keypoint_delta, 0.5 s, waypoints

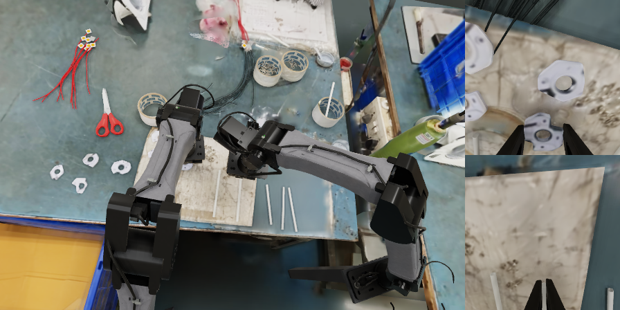R 116 721 259, -3 99 14, 99 5 -10, 6. L -43 728 290, -1 100 7, 99 1 12, 41. Camera 755, 11 92 39, 99 -12 0

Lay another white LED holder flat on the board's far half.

R504539503531504493522499493 L505530499490502481499499485
